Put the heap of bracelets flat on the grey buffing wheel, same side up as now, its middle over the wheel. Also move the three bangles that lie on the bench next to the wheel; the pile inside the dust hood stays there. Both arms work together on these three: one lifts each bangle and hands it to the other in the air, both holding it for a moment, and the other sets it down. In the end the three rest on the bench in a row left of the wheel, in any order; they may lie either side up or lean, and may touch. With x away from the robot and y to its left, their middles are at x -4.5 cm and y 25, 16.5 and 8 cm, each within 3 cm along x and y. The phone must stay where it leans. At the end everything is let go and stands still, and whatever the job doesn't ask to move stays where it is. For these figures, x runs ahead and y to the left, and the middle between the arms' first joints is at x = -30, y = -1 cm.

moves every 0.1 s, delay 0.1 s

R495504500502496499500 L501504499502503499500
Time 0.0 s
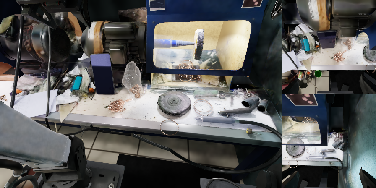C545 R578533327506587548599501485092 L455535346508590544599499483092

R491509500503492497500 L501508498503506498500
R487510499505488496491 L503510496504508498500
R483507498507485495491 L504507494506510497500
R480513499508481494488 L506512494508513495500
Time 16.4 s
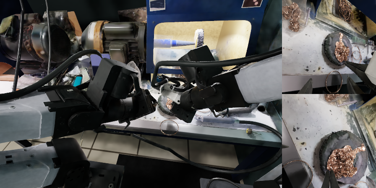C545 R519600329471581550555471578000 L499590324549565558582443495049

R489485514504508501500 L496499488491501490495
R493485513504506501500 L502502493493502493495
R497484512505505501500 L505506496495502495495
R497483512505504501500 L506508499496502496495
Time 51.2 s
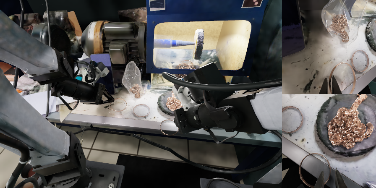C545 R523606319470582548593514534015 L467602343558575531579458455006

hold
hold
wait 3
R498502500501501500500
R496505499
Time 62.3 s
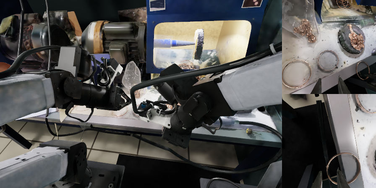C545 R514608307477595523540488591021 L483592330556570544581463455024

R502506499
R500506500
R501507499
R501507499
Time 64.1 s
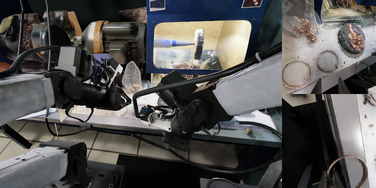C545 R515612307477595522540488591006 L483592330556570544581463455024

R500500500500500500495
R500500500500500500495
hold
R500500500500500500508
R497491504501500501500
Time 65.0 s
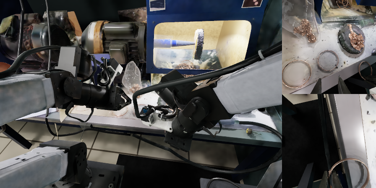C545 R515610306478595521540489591005 L483592330556570544581463455024

R491468511504500504500
R482474515506492502500 L499492505503506499500
R473480520508484502500 L497485510506513498500
R470485521509478500500 L497484510507518498500
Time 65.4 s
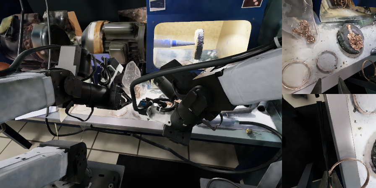C545 R513604309477595522536487592005 L483590331559569542579462452024

R470487519509474498500 L498488507508521498500
R470486518509473498500 L500492504509523498500
R469485520509473498500 L500493504510523498500
R471486518508473498500 L500492504511523498500
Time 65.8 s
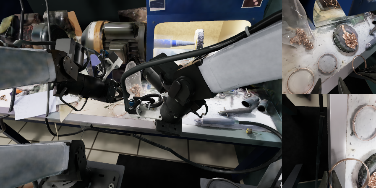C545 R506603314475594522513481597005 L482588334567567532567462437024

R472487516508472497500 L499492504511522498500
R474488515507472497500 L499494503510522498500
R476491515507473496500 L499497503510522498500
R477491515507474497500 L500500502509521499500
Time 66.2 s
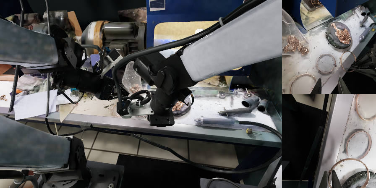C545 R500602319474594520488476596005 L482587334574565519552463422024

R479491514506476497500 L501501501509519499500
R483491510505481499500 L501501501508513499500
R487490507504487500500 L503502500506508499500
R491490504503492501500 L504504498503505499500
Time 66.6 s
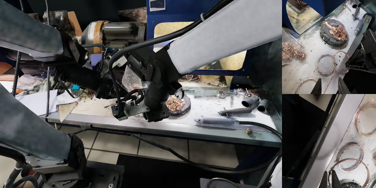C545 R497602321473595519469473591005 L483588335576564511539469413024

R491489505502496501500 L506506497501503498500
R492489504501497501500 L507507497
R492488505 L508509494
R493489505 L508511491495501499500
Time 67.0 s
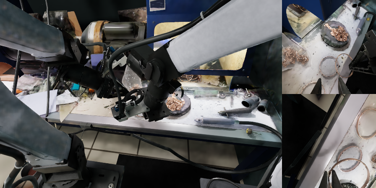C545 R497602321473595518466473590005 L484588337576563513537474411024

R493490504 L506511489494500499500
R492490504 L504510490494500499500
R492490504 L501509490495499499500
R492490504 L501508490495500499500
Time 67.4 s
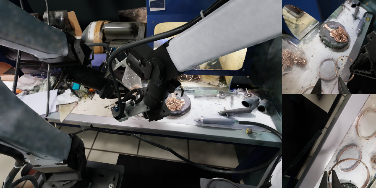C545 R497601321473595518465473590005 L486589337577563512536473411024

R492490504 L501507490495500499500
R494492504 L501507491496500499500
R497496502 L501506492496500499500
R498498500 L501503495
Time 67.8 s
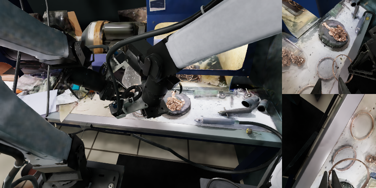C545 R495599323472594519465472590005 L486590335577563510536470412024

L500501497
hold
hold
hold
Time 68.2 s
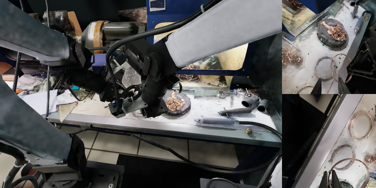C545 R495599323472594519465472589005 L486591335577563510536469412024

hold
L503504501501499501500
L506509502501499503500
L510510502
L509509502500499503500
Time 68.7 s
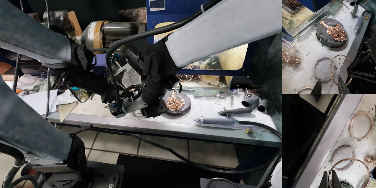C545 R495599323472594519465472589005 L488592335577563510535470411024

L506508502499498503500
L505508502499498503500
L505508503500498503500
L505508503500499503500
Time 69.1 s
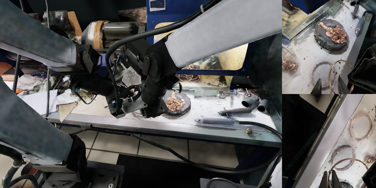C545 R495599323472594519465472589005 L491594335577563510536470412024

L504508502500499503500
L502505502
L501502502500499501500
L500501503501499501495
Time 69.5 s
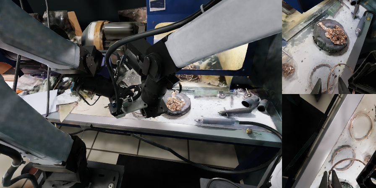C545 R495599323472594519465472589005 L493595335577563509536469412024

L500501503501500501495
L500501503501500501495
L500501503501500501495
L500500503502500501495
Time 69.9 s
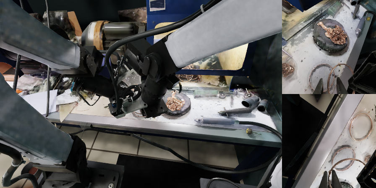C545 R495599323472594519465472589005 L493595335577563509536468412016

L500499503502500501495
L500500503502500501495
L500500502501500501495
L499500502501500501495
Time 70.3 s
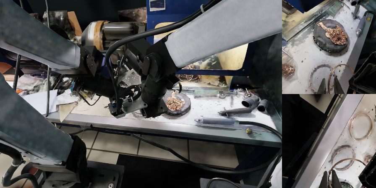C545 R495599323472594519465472589005 L493595335577563510536469412008

L499500501501500501495
L499500501501500501495
L499500501501500501495
L499500501501500501495
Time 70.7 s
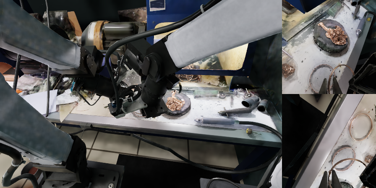C545 R495599323472594519465472590005 L493595335577563510537468412007

L499500501501500501508
hold
hold
hold
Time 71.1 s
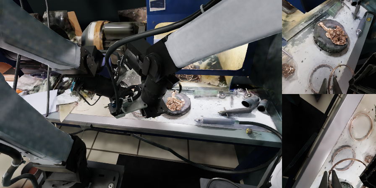C545 R495599323472594519465472590005 L493595335577563510537468413007

R501500501500500500515
R501500501500500500515
R501500500501500500508
L502497500
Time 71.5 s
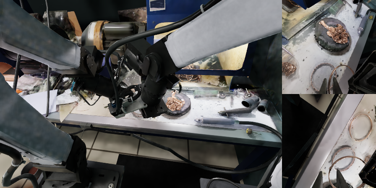C545 R495599323471594518465472589019 L492596335576564510537470412007

L502497500
L502497500
R503498500 L502497500
R504495500 L502497500
R507491500500501499500 L502497500
R508486500 L502497500
R506484502 L493497502499496499500
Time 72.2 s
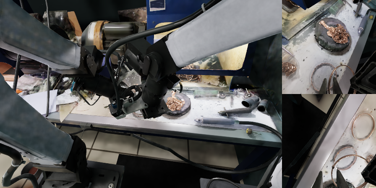C545 R496598321473595517464474590019 L492596335576564510537470412007

R505483505502502502500 L483498503499491501500
R505485505502502502500 L476499504498488501500
R506486504502502501500 L471502502496485502500
R513492496500502500500 L464507501494482502500
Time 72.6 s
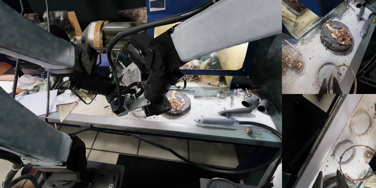C545 R498595321473595517465473590019 L487593338575563518544472415007

R522498488498501499500 L458508502493479503500
R520501489 L466508501494484503500
R523504485497500498507 L465509501494483503500
R523502485497500499507 L460510501494481503500
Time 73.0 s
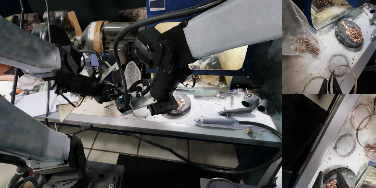C545 R502593320473595518466473590023 L477593340571564530559470425007

R520501487 L467510500494484503500
R519500488 L466509501494484503500
R521501486 L462507502494482503500
R519503486 L466507502494483503500
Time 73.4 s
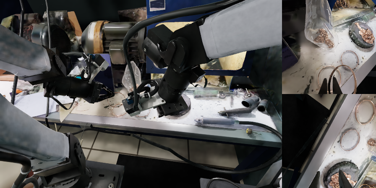C545 R508592317474595518466474590026 L466594342564566541572469437007

R516500488499499500507 L464505505495483504500
R516499487499499500507 L461504509496482504500
R516499488 L462504510497483504500
R516498489 L463505509497484504500
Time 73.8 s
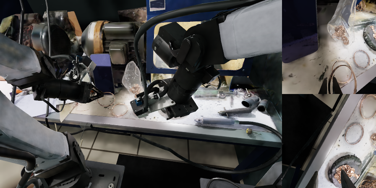C545 R512589315473594520466472590032 L456594344555568549581470450007

R516500489498499501500 L465507506495485503500
R515500489 L467509504494485502500
R511502490 L474509503495488502500
R509503490498499500507 L482512501496492501500
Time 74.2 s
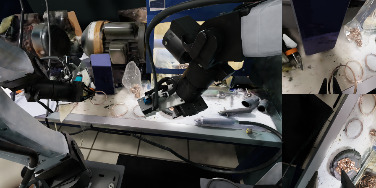C545 R516587314472594521466470589032 L449595346548569554587470461007

R510504490497499500507 L487515500496494501500
R510504490 L491517497495495500500
R509504491 L493519494494496500500
R509504490 L494521492494496499500
